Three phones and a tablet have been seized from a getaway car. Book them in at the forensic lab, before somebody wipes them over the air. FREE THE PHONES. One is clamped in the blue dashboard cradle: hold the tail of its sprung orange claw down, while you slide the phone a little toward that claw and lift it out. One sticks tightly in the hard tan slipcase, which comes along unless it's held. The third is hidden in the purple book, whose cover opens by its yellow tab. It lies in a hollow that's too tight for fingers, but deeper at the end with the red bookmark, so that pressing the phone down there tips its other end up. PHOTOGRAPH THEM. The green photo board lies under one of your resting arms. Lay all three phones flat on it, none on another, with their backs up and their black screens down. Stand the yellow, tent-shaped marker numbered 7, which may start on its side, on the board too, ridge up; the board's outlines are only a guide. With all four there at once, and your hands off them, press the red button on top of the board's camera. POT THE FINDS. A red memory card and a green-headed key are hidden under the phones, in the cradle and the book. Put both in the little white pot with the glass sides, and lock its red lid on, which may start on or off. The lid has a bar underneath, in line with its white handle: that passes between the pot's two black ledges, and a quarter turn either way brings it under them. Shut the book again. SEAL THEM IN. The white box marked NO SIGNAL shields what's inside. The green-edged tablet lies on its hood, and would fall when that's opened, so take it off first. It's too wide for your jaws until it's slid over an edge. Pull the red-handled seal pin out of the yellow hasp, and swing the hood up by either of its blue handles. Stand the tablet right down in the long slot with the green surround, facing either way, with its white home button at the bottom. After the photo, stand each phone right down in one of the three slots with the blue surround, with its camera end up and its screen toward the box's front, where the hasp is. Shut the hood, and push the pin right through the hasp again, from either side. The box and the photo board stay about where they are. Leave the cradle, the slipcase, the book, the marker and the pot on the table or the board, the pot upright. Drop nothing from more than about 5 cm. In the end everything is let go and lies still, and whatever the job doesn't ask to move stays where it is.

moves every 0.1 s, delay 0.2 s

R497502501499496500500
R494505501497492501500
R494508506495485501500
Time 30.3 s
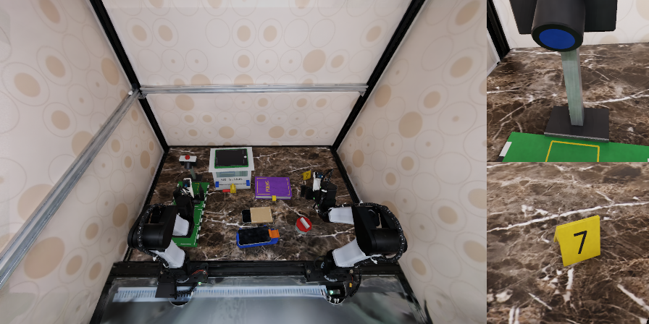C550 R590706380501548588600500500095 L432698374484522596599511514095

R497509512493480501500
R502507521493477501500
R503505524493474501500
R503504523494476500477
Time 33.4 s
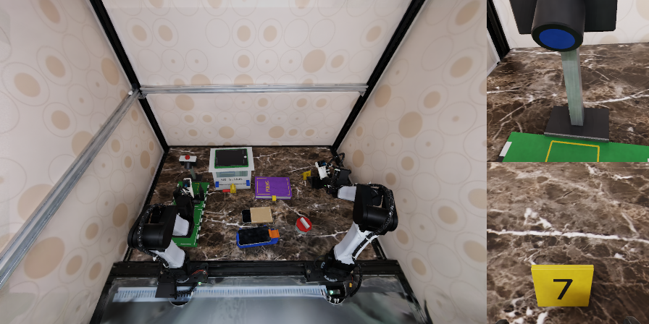C550 R598709397472557577594500534067 L432698374484522596599511514095

R490511519
R492509516
R496505511
R497504509500502500500
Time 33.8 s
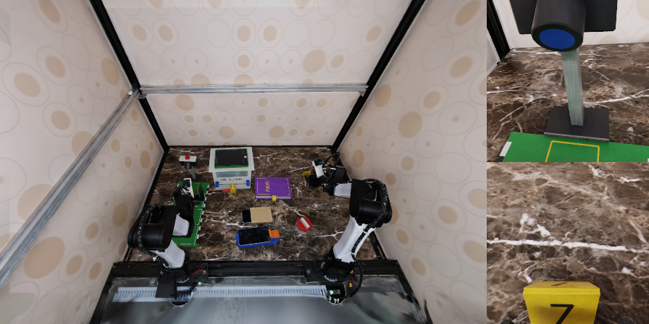C550 R596713402471556577594500535063 L432698374484522596599511514095

R497504508
R496506509
R494507508
R494507506498501500500
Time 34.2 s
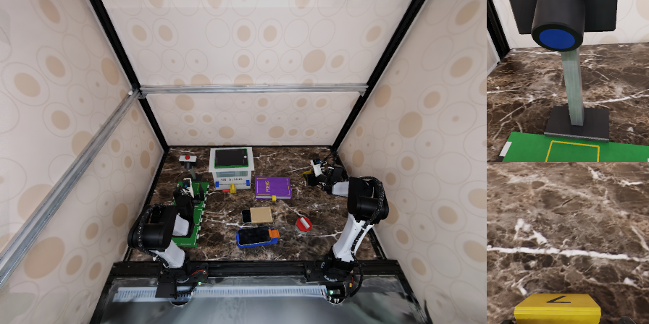C550 R595714405471556578594500535063 L432698374484522596599511514095

R495506506
R496504505
R497505502
R497505500498502501500
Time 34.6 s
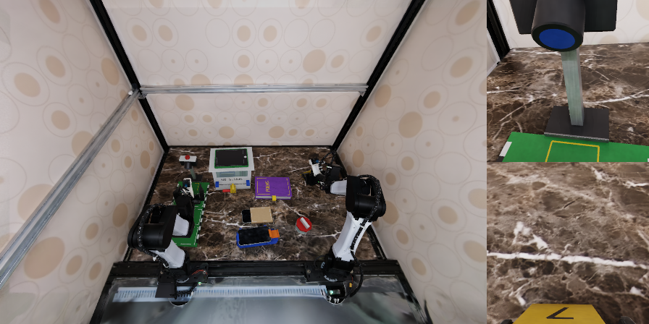C550 R594716407470556577593500536063 L432698374484522596599511514095

R497504500
R497503500
R498503500
R498502500498502500495
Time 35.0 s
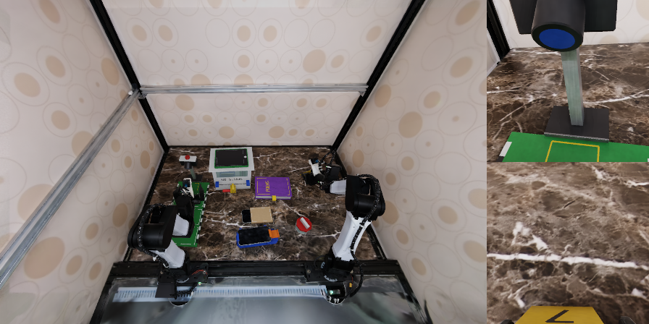C550 R594716407470556577593500536063 L432698374484522596599511514095

R499502500499501500495
R500501500499501500490
R501501499499500500490
R500501499499500500490
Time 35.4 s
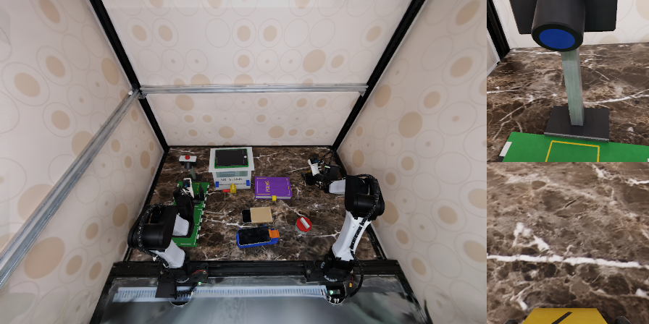C550 R593716408471557577594501535056 L432698374484522596599511514095

R500501499499500500490
R500501499499500500490
R500501499499500500495
R500501499500500500495
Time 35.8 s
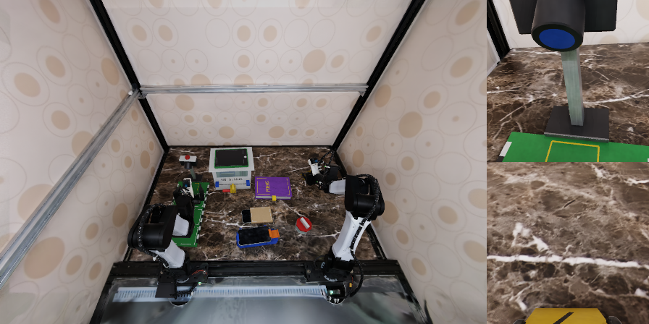C550 R593716408471557577594501534048 L432698374484522596599511514095

R500501499500500500495
R500501499500500500505
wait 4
R500500497498500500500 L500505499497502501500
R500499495497500500500 L500510498494504502500
R497489495 L494511497490507504500
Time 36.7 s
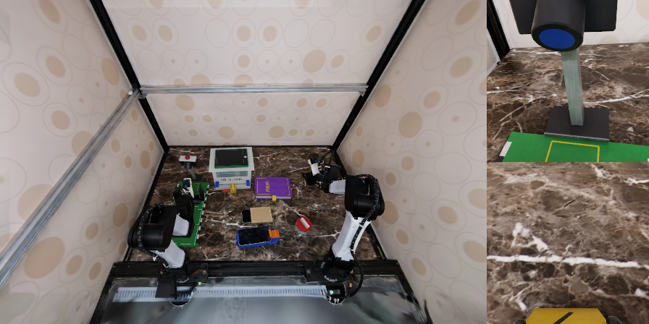C550 R593716408471557577594501534048 L432698374485522596599511513095

R495479494498502499500 L488509496488509505500
R486470492500502499500 L479498498490509507500
R478462493503502498500 L475492501491510508500
R470463490505502498500 L472484505494508509500
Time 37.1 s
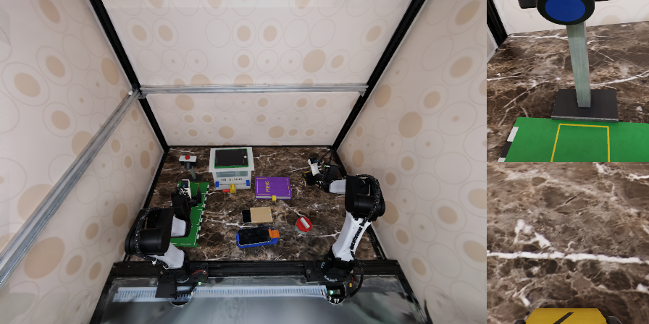C550 R592715407472559576594501534048 L428702372487530594599514509095

R468470486505502498500 L471480506496507509500
R480481488503503499500 L485485505498506506500
R481482489503504499500 L489485505500505505500
R479480489504504499500 L491484506502503504500
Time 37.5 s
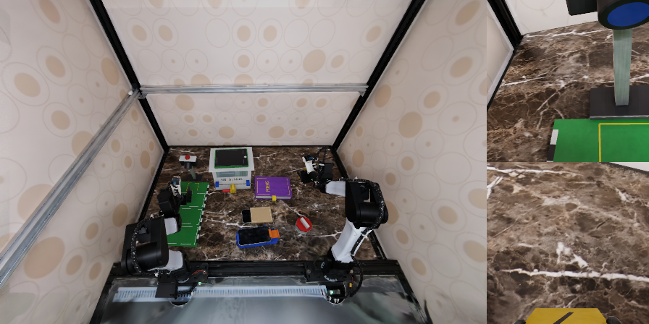C550 R582707404473557577594498535048 L417697372486534593597522506095

R471477484505504499500 L490480507504501504500
R466475482506503500500 L491477508506500504500
R468475482506504500500 L496480507505501503500
R472476484506506500500 L496483506505500502500
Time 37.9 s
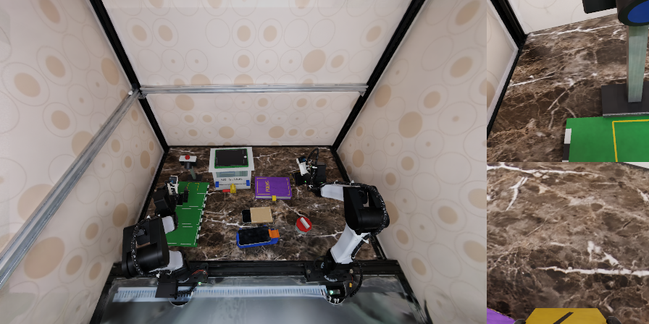C550 R572705399474558577594497534048 L414697372487536592597525504095

R472478484506506500500 L497483506505500502500
R472480482506507500500 L497483506505500502500
R473482481505507500500 L497483506505500502500
R473483480505508501500 L497483506505500502500
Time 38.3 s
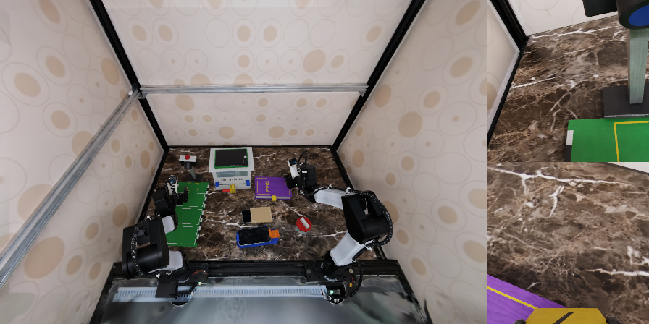C550 R559701393475557579594495534048 L414697372486535593597526504095

R474483480505508501500 L497484506504500501500
R475486479504509501500 L498488504503500501500
R476489479504509501500 L498494502
R476491479503509501500
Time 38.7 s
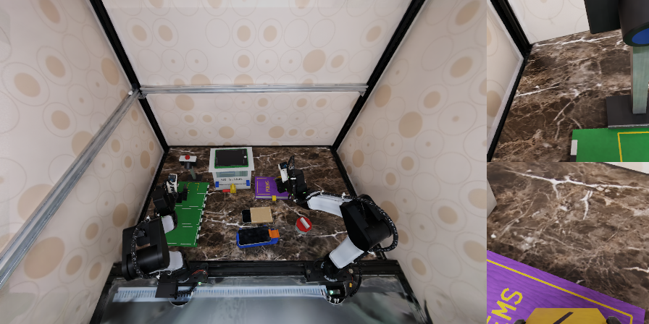C550 R547699386476555580594494532048 L413693374486532594596527505095

R477492479503510502500 L500502500
R476493479503510502500 L501502500
R475494481503510502500 L501502500
R474495483502510501500 L501502500
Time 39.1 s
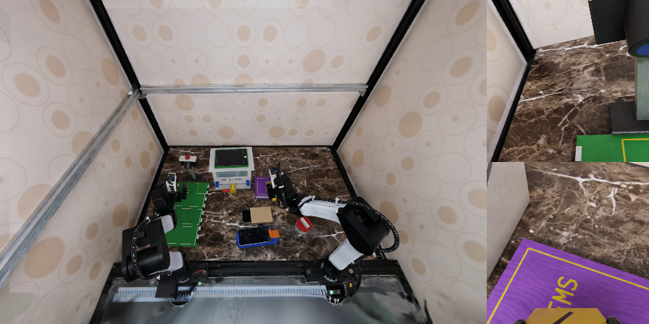C550 R535699377479554581595493530048 L413692374485531594596527506095

R473497485502511501500 L501502500
R472497485502511501500
R473499485501511501500
R474501485501511501500
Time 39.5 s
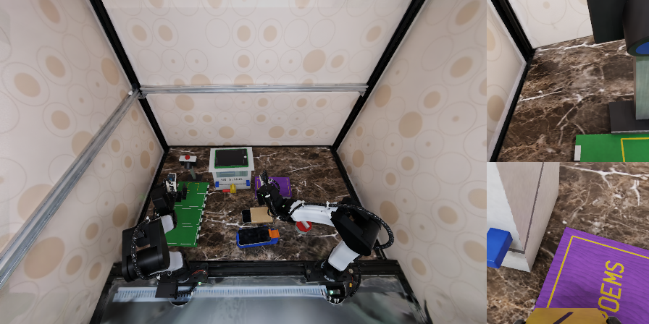C550 R523700370481554582596494526048 L413692374486531594596527506095

R474502486501511501500
R474503485501511501500
R474504485501511500500
R474504485501511500500
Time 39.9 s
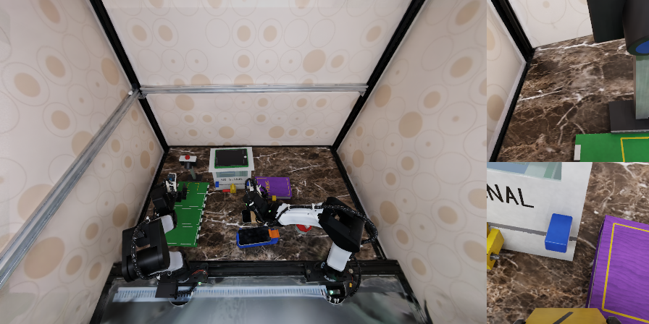C550 R510702363484555582597495522048 L413692374486531594596527506095

R474505486500511499500
R475506487500511499500
R476506487500511498500
R478507487500511497500
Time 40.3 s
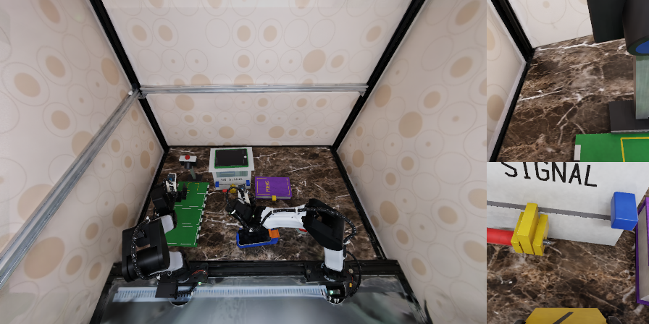C550 R497705357487557581598497517048 L413692374486531594596527506095

R478507488500511497500
R478507488501511496500
R478507490501510497500
R481506492502509497500
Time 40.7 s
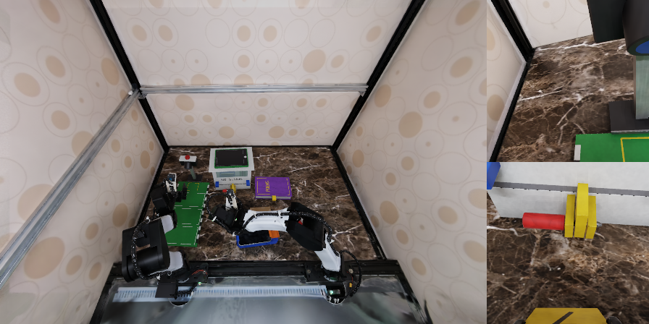C550 R484708352491559580599499511048 L413692374486531594596527506095

R490503495502508497500
R494501499503507498500
R496500501503505498500
R495500502504504499500
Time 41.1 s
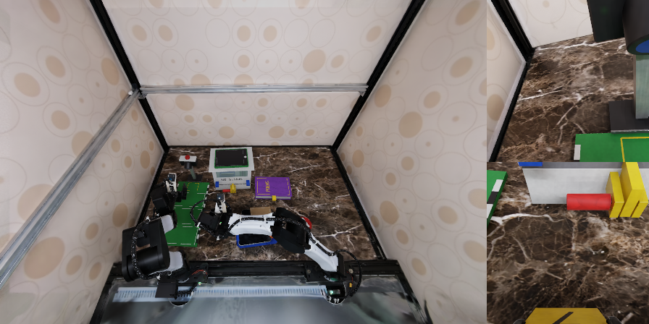C550 R473712349494560580600502506048 L413692374486531594596527506095

R498499502504503498500
R500501502504503498500
R501501503505502498500
R501501503505502499500
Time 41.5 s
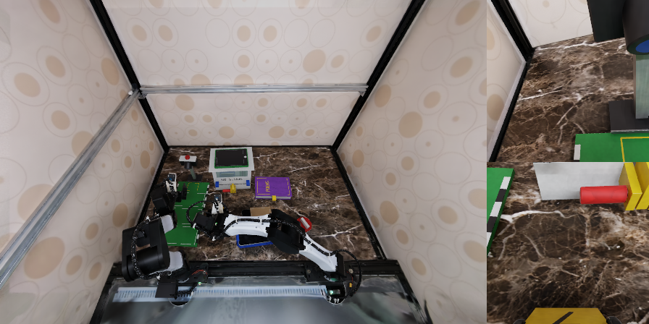C550 R470713349495561579600504504048 L413692374486531594596527506095

R502502503505502498500
R503504503505502498500
R505504503504502497500
R506502503504502497500
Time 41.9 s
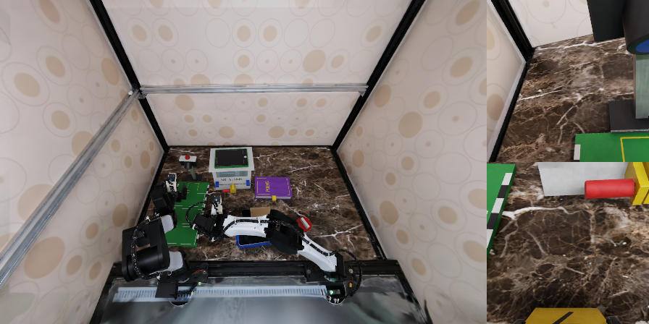C550 R469715349494560580600505504048 L413692374486531594596527506095

R507501503504502497500
R507501503504502497500
R507501503504502496500
R508501502504502496500
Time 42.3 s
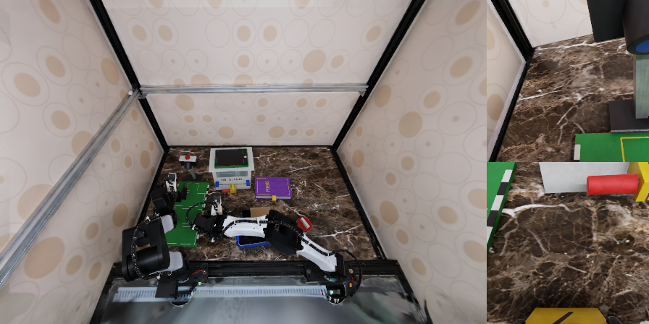C550 R469716349494560580600505504048 L413692374486531594596527506095

R508501502504502496500
R508501502504502496500
R508501502503502496500
R507502501502501497500
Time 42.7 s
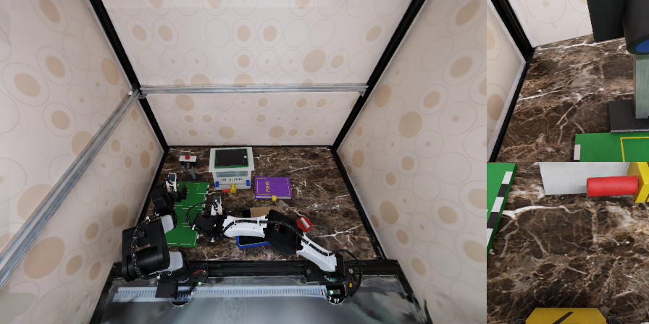C550 R469716349495559580600505503048 L413692374486531594596527506095

R505502500501501497500
R503501500
hold
hold
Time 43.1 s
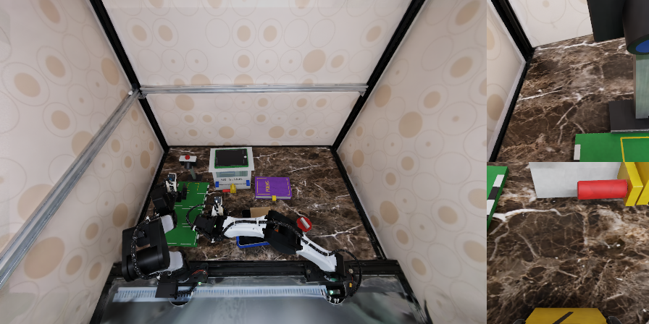C550 R470716349497557582600502502048 L413692374486531594596527506095

hold
hold
R498499500
R498499500
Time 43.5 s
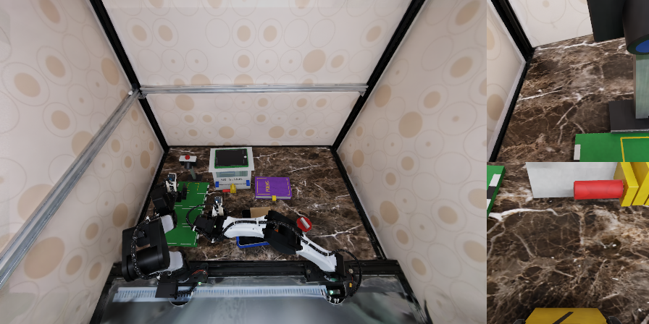C550 R471717349498557582600501502048 L413692374486531594596527506095

R498499500
R498499500
R498499500
R498499500
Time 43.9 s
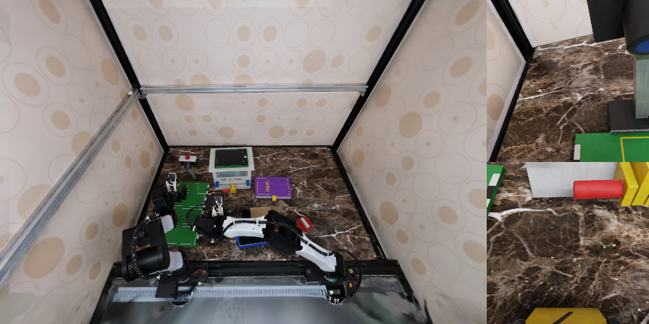C550 R471717349499557582600501501048 L413692374486531594596527506095

R498499500500499501527
R499499500500499501527
R500500499499500500516
R502500498
R504497493499500498500 L499500500
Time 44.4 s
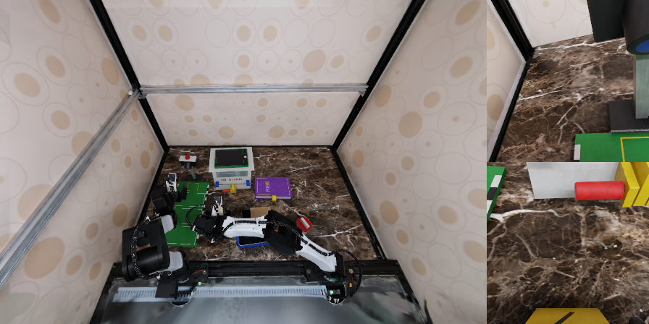C550 R471716349498557582600501501074 L413692374486531594596527506095

R506494487 L499501500
R505487479 L501504497498499499500
R505479473 L503506495497498498500
R508472476500500502500 L510509489494497497500
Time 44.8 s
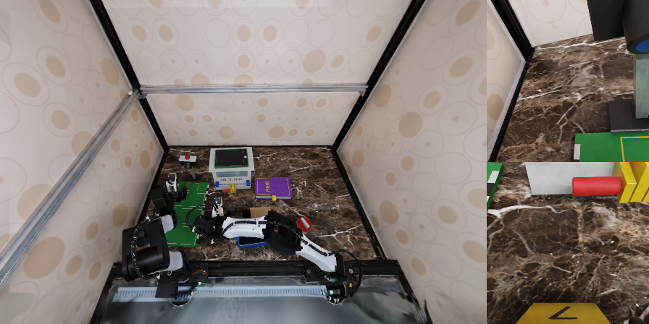C550 R471717348499558582600500501074 L413692374486532594596527506095

R512464484501500506500 L516512482493496495500
R523462498501501507500 L525513475492495494500
R532465508501501507500 L528520468490494493500
R536472512501501506500 L530525465488494492500
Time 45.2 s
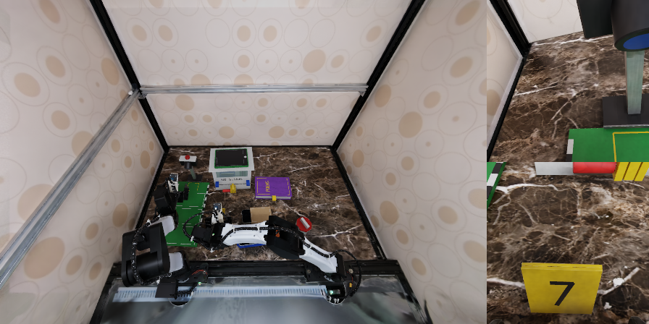C550 R473714340498559581600499504074 L416692372485534593596526506095

R540479516500501504500 L528526464488493493500
R540483517500501503495 L527526464488493493495
R540484515500500503495 L526527464489492493495
R539485513500499503490 L524527464489492494490
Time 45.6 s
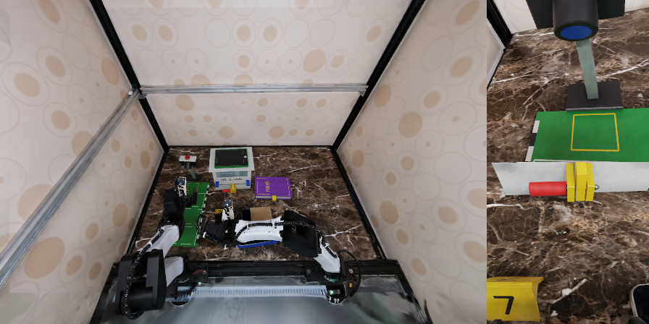C550 R485708342498558581600502502073 L428693365488539591598521504094

R539486513499499503490 L522528464489491494490
R538487514499499503490 L520527465490491494490
R539489514500499503490 L519527466491490495490
R540492513500498503490 L519528467491490495493
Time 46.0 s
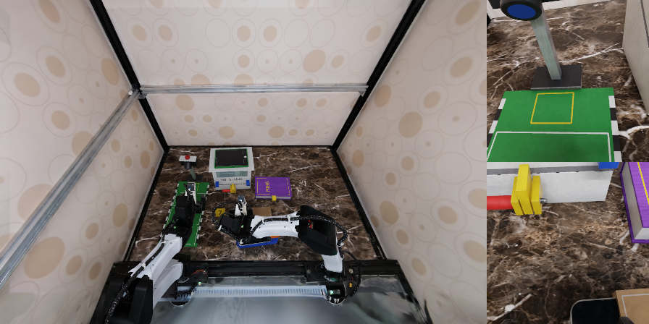C550 R499706345499559581600501500060 L441694358491543590599515502081

R539493512500498503490 L518527468492490495500
R538494513500498503494 L517526469493491495500
R536495513500498503500 L517524471494491495500
R536497513500497503500 L517524472494491495500
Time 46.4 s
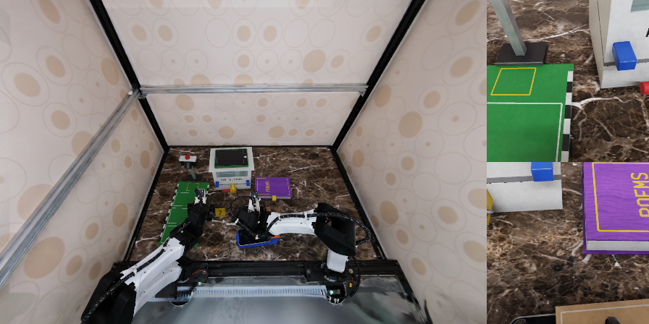C550 R513706349500560580600501499046 L454698350495549587600508501073

R535498512500497503500 L518522474494492495500
R523497509501497503500 L507514483496491497500
R520497508501497503500 L506508488499492496500
R518498507501497503500 L505506489500493497500
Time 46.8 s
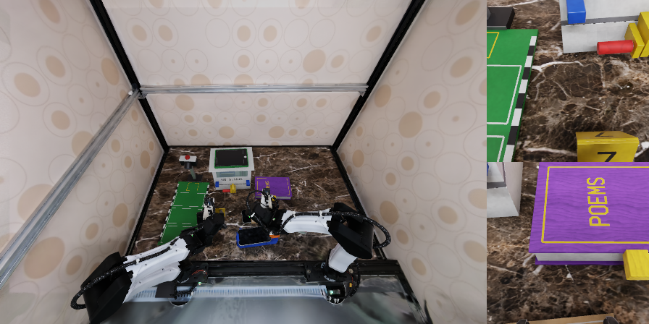C550 R526707353501561579600501498045 L465705341500555583600503499073

R523500506 L508507488499496499500
R517498505501498502500 L502505491499496500500
R512497504501498502500 L497503495500495501500
R509497503 L495503496500496502500
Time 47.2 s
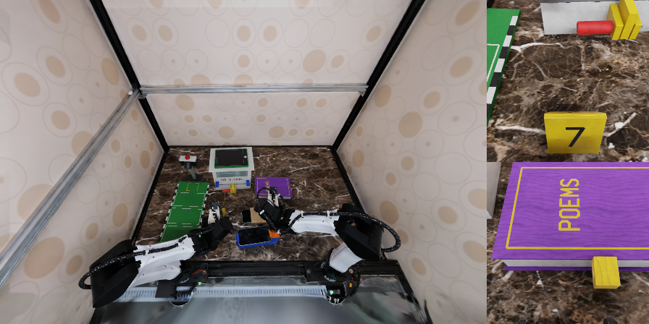C550 R533708355500562579600501499045 L471707338502557582600498500073

R511498503 L495504496500497504500
R512498502501499502500 L495503496500497504500
R510498502 L494503496500498504500
R508497502501500502500 L494502497500498504500
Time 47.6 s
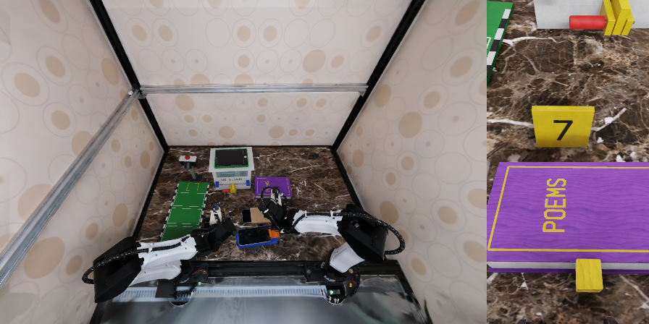C550 R537709355501562578600501499045 L473708337502558581600496500073

R508498501 L492502497500498505500
R509498501501500501500 L493502498500498505500
R508498500 L492502498500498505500
R506497500 L491502498501498505500
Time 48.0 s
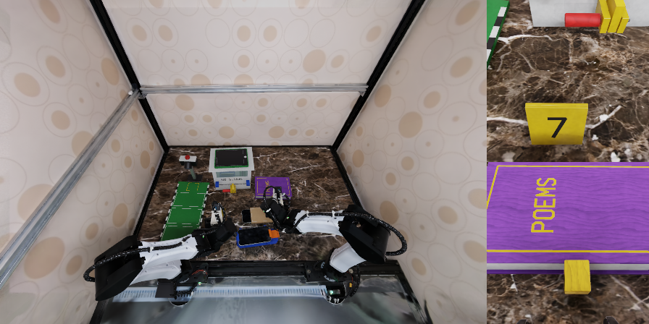C550 R539709356501562578600500498045 L474708336503558581600495500073

R504496500 L491502498501498505500
R503496501 L491502498501498505500
R503496501 L491502498500498504500
R503497501 L492502498500498503500
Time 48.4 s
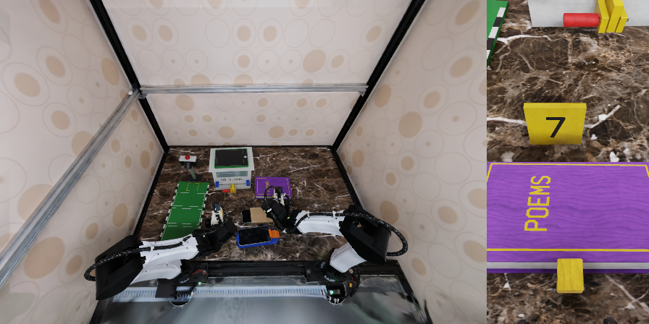C550 R540710356502562578600500498045 L474708336503558581600496500073

R502497501 L494502499
R500498500 L497501499
hold
hold
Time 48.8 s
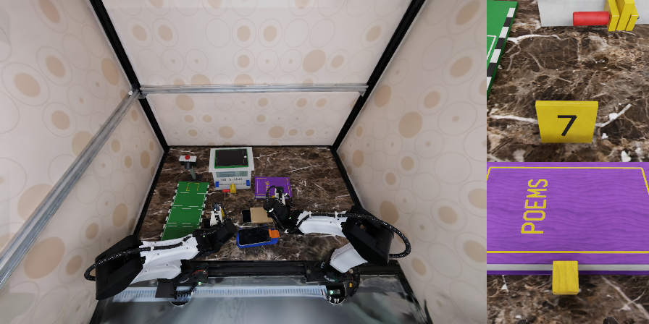C550 R541709356501562579600501498045 L472708336499558581600499501073

hold
hold
L499502499
L499502499
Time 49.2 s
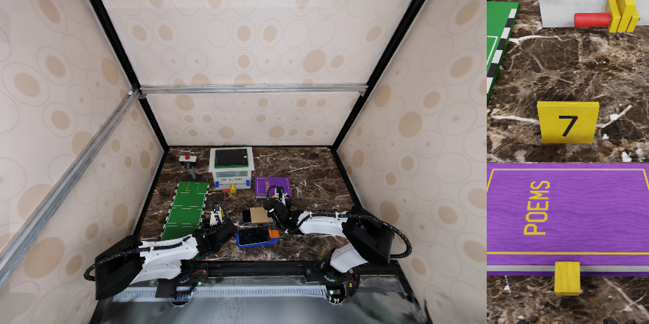C550 R541709356500561579600501499045 L472708336499558582600499502073

L499502499
L499502499
L499502500
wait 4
R498500504500500501495 L505498505501501498495
R495499507501499502495 L510496509502502495495
R494503515502499503495 L513499517503504495495
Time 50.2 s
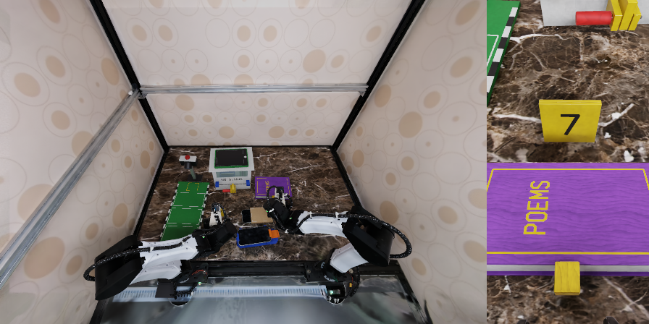C550 R541709356500561579600501499044 L471708336499558582600499502072

R494508522502498502495 L512503524504504495495
R496515524501499501495 L508509527503504497495
R497516523500499500495 L508509526502504497500
R495511519 L509505522502504497500
